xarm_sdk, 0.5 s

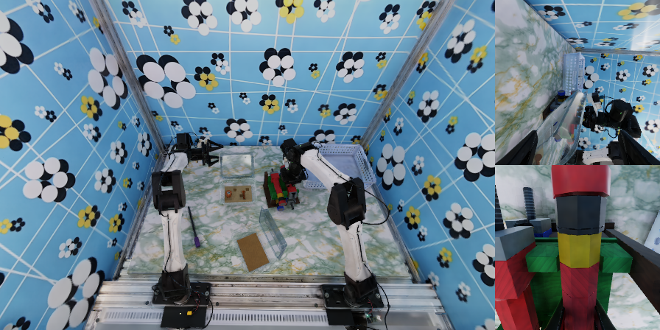R 433 -119 90, 8 4 -100, 17 -99 -3, 26. L 573 209 145, 26 -95 -17, 6 -16 99, 75. Camera -124 65 896, 64 1 -77, 1 -100 0
right.set_servo_cartesian([432.7, -118.6, 90.1, -178.5, -5.1, 9.5])
right.set_gripper_position(232)
left.set_servo_cartesian([572.9, 209.0, 145.2, 99.8, 1.1, 15.7])
left.set_gripper_position(675)

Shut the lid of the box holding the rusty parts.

right.set_servo_cartesian([431.9, -119.5, 84.9, -178.8, -4.8, 9.5])
right.set_gripper_position(0)
left.set_servo_cartesian([528.2, 195.7, 197.1, 104.5, 0.0, 11.4])
left.set_gripper_position(684)
